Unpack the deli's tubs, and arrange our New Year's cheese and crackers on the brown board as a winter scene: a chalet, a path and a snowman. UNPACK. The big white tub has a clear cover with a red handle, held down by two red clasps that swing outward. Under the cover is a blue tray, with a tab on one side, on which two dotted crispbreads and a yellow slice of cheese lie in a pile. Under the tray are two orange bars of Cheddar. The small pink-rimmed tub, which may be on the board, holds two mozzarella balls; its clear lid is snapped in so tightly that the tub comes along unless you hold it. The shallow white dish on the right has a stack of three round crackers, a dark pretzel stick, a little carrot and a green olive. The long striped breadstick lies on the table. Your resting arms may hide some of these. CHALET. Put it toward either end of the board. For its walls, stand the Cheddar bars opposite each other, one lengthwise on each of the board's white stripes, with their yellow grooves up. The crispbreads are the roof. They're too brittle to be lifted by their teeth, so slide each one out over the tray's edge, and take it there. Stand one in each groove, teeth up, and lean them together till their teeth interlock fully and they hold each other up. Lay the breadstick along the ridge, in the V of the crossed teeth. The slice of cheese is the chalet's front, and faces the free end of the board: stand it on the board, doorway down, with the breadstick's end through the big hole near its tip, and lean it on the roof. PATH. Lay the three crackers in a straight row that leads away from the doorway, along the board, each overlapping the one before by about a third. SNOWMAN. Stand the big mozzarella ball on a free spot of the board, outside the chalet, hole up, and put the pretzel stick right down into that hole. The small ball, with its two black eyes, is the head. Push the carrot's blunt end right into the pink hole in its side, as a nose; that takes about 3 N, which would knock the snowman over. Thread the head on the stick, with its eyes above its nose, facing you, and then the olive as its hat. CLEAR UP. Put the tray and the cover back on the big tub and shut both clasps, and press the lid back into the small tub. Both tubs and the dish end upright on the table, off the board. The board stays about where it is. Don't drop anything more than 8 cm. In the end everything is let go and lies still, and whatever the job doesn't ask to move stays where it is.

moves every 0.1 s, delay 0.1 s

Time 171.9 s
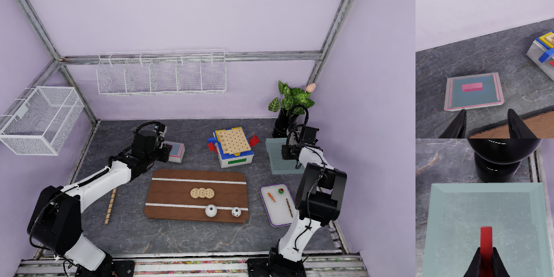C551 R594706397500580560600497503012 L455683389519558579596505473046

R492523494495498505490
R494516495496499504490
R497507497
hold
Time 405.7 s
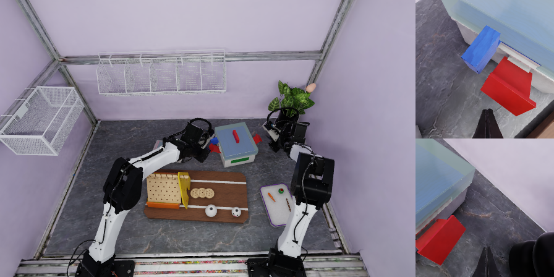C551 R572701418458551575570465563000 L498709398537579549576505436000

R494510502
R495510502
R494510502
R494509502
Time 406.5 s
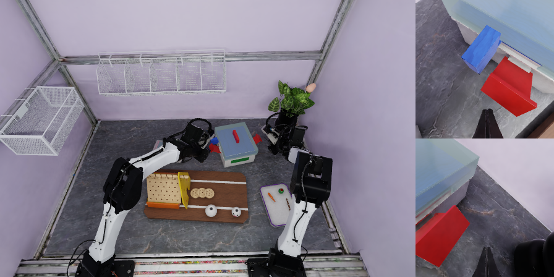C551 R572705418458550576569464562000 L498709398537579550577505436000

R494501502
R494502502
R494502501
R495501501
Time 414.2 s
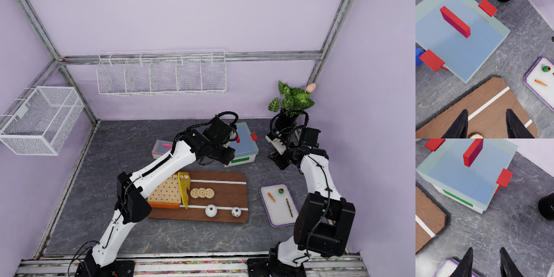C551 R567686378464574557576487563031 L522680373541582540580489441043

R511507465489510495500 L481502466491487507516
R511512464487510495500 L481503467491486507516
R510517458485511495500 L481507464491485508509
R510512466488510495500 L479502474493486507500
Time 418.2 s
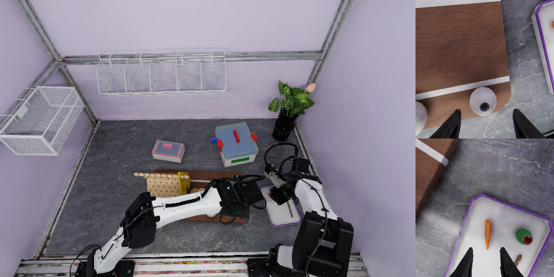C551 R570712344482594528587502550031 L529708327517595527597489480058

L502496499
L502496499
L502496499
L502496499
L502496499
L502496499
L502497499
L501498500
hold
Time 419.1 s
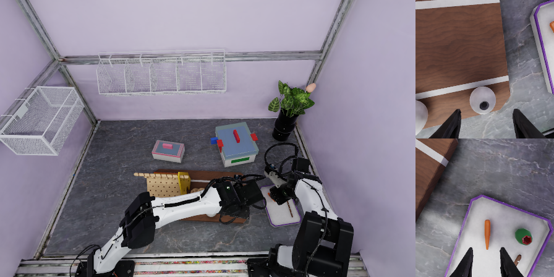C551 R570712345482594528587502550031 L529707327517595527597488480058

hold
hold
L500502499
L499502499
R500506500500501500489 L498510501500500501492
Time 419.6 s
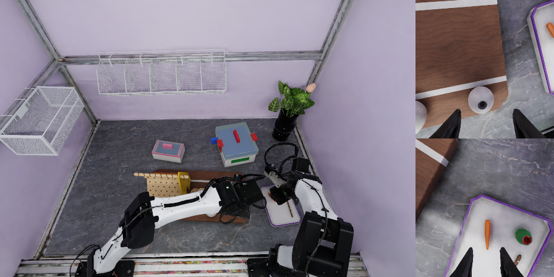C551 R570712345482594528587502550031 L530707327518595527597487480058

R500511500500501500489 L497517502500499501492
R500514500500501500494 L498519503500499501495
R499518499 L500516504
R499520497 L502513505
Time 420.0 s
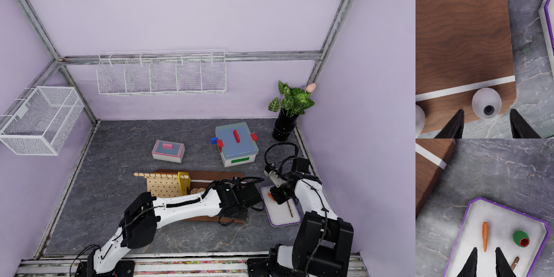C551 R570712346483594529587500550021 L528711327516595526597489480052

R499520496 L502514504
R499519496497501501500 L501514504
R498519496497501501500 L501511504
R499519496 L500508504
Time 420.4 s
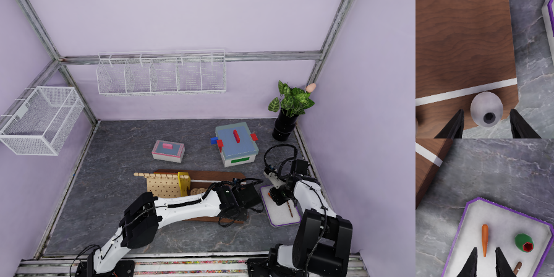C551 R570715346483594530587500550021 L529714327518595527597487480052

R498520495 L499508503
R498518495 L499508503
R498515495 L498508503
R498513496 L498507503
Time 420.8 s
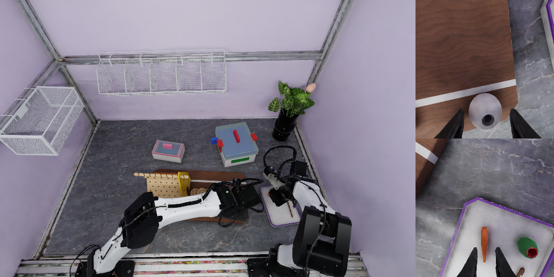C551 R570717346483594530587500550021 L529714327518595527597487480052

R498512495 L498507503
R498512494497501501500 L499507502
R498512493497501501500 L499507501
R498510494497501501500 L499507500
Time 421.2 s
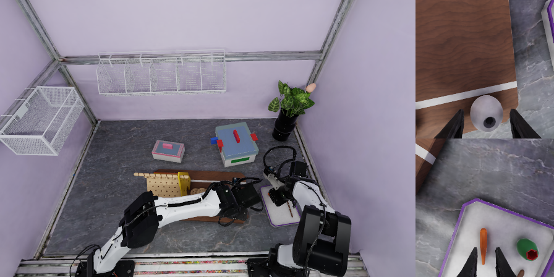C551 R570718346483594530587500550021 L529714328518595527597487481052

R499506497 L499506500
L499506500
L499505500
L500503500
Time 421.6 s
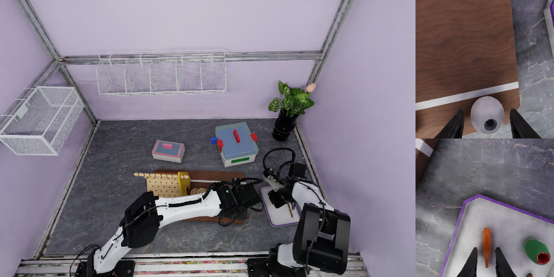C551 R570720345483594528587502549021 L529715328518595527597487481052

hold
hold
hold
hold
R500500499500499500479 L500499500500500500460
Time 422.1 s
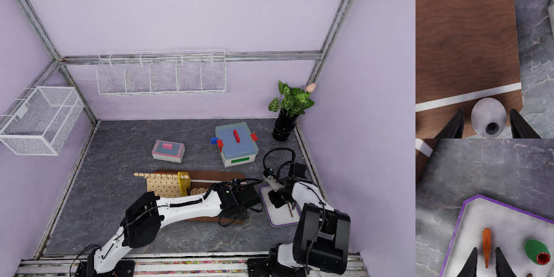C551 R570720345483594528587502549021 L529716328517595527597488481052

R500500499500500500479 L500499500500500500460
R499500499500499500492 L500499500500500500464
R500500500500499500493 L500499500500500500463
R500500500500499500493 L500499500500500500463
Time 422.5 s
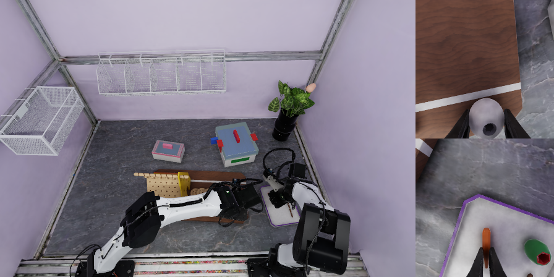C551 R570720345483594528587502549008 L529716328517595527597488481037

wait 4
R499481499 L500480501
R499463499 L500461501
R495452497500501503493 L499447503500497497490
R491448497501501506493 L495445504500495495490
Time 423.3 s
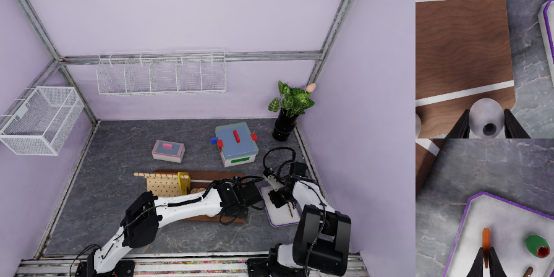C551 R570716344482595527587503549008 L530709328518595527597487481037

R478459486498503513493 L487456505499490493490
R467469476495504519493 L484458507499486489490
R473479479495504516493 L488462506500488489490
R470478481495505518493 L492461508501486485490
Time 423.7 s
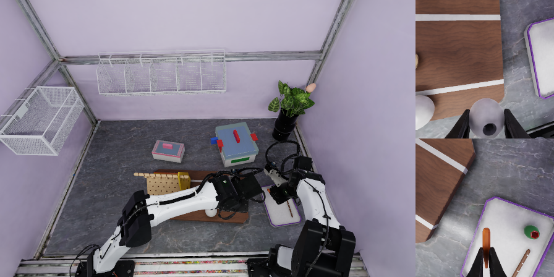C551 R565705341473593527587511548008 L528700330520594528598483489037

R467476481495505521493 L495464510501484482490
R473478486497505517493 L495473508501487485490
R470475485497505518493 L495469512501485483490
R466474483495505520493 L497465514502484480490
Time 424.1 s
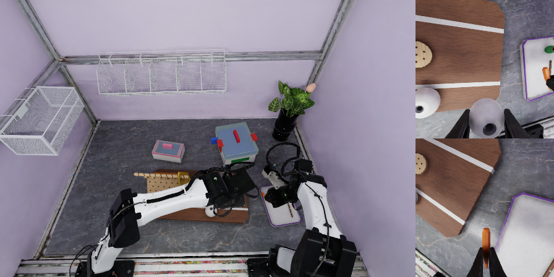C551 R557701336459588523585528544008 L525695332525592530596473502037

R460471479493505524493 L494467516501482477490
R458470476491505525493 L492468518501480475490
R457469475489506526493 L493472520501480473490
R456470474488506526493 L494474520502480473490
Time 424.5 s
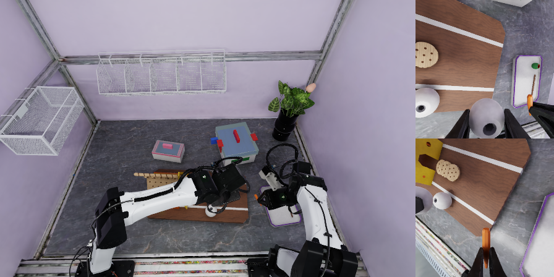C551 R547695330443580520580547538008 L522691336533588535590459518037

R457470473486505526493 L495476520502481472490
R457471472485505526493 L496475520502481472490
R459473474484505525493 L500474516503486477490
R460474476484505524493 L504473511503491482490
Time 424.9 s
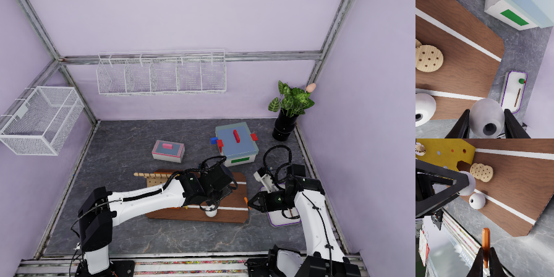C551 R536688323427567514568567529008 L518692340540582541576445535037

R472479484487504518493 L507474506504496487490
R479485500491504513493 L504477503503498490490
R485489512494503509493 L501480501503499492490
R486492518496502506493 L500481501503499493490
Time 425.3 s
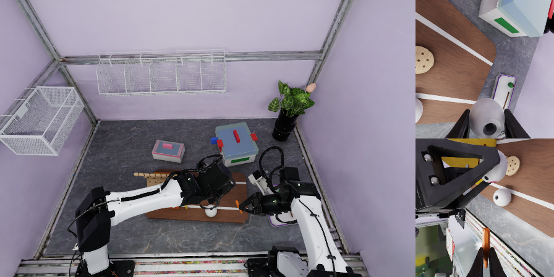C551 R527683319418557509557580519008 L519690343545578544570439538037

R489494520498502504493 L500483501502499494490
R492493519501502503493 L501488501502500496490
R494492518503501503493 L501497501
R495491517504501503493 L500502500
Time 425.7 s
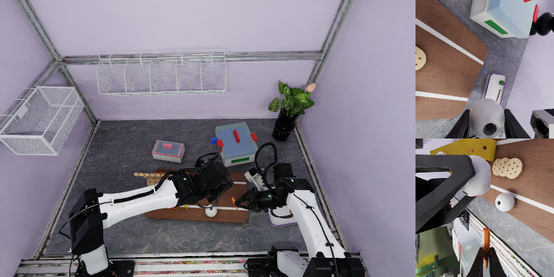C551 R525685323417555507556582513008 L520684343549574547565434537037

R494491516504500502493 L499504500
R494491515504500502493 L499504500
R494491515504500502493 L499503500
R495491513504500502493 L500502500
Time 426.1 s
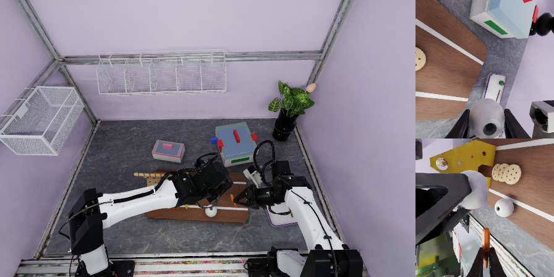C551 R524686326417555507555582513008 L519684343549574547565434537037

R496490510504500502493
R496489508504500502493
R497488507503500502493
R497489506503500502493
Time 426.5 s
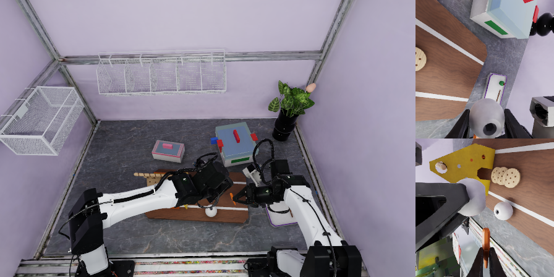C551 R523686328417555508555582513008 L519685343549574547565434537037

R497489505503499502493
R497491503503499501493
R498494502
R499497501
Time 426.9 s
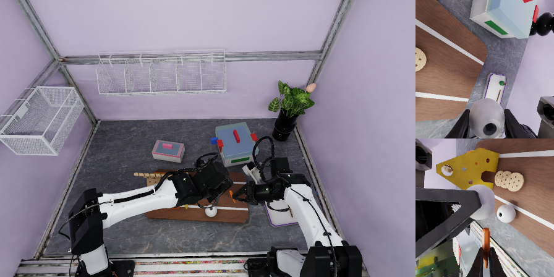C551 R523684329416553509554583516008 L519685343549574547565434536037

hold
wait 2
R498500502
R497499504
R497499503
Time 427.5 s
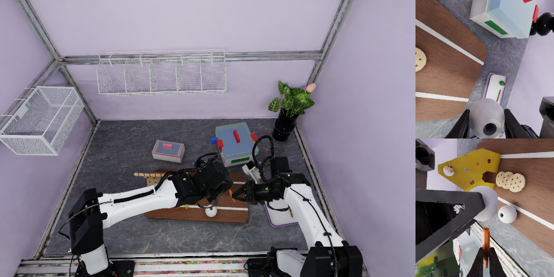C551 R522683329416553508554583516008 L519685343549574547566434536037

R499500503
R500501502
R501502501
R501502501
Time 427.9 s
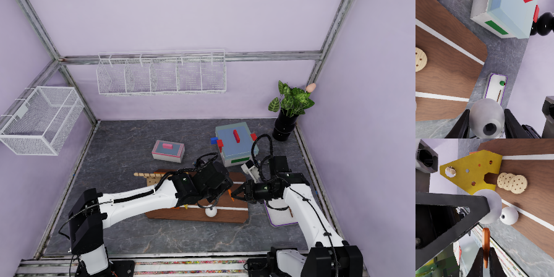C551 R522683330416553509554583516008 L519685343549574547566434536037

R501502501
R501502501
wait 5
R500501502499501500493
R499501503498502499493
R499500503498502499493
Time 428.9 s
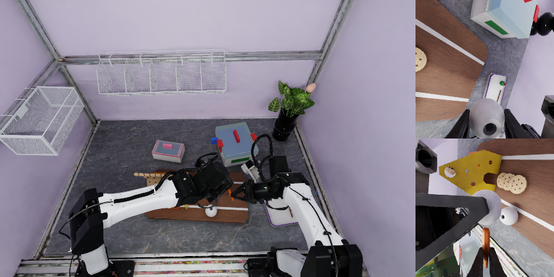C551 R522683330416553509554583516008 L519685343549574547566434536037

hold
hold
hold
hold
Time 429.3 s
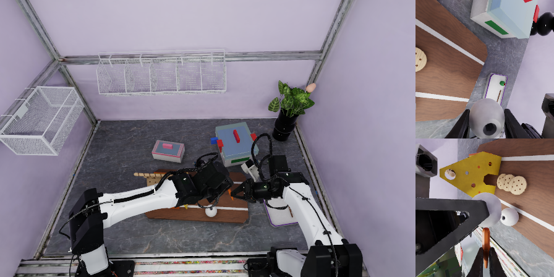C551 R521683331416553509554583514008 L519685343549574547566434536037

hold
hold
hold
hold
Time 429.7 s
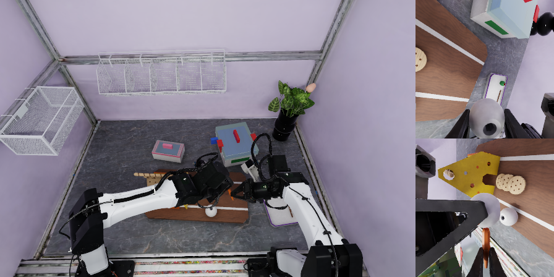C551 R521683331416554509554583514008 L519685343549574547566434536037

R500500501
R499499502
R499498503
R499498504
R499499502
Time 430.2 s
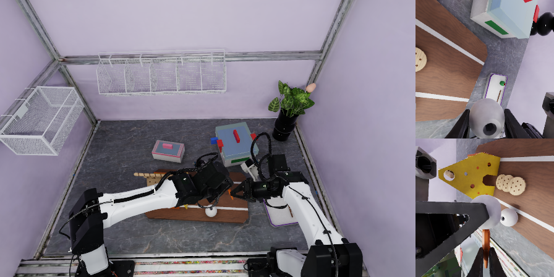C551 R521683331416554509555583514008 L519685343549574547566434536037

R500500502
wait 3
R500500501
R500501501
hold
hold
R500502501
R499502502
R499501503
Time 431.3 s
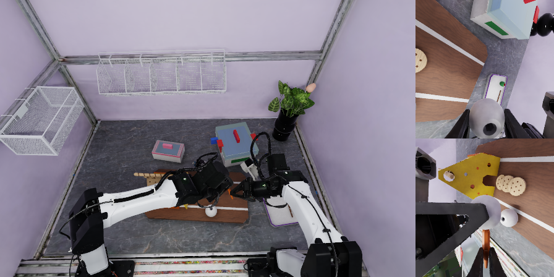C551 R521683332416554509555583513008 L519685343548574547566434537037

R499501503
R499501503
R499500502
hold
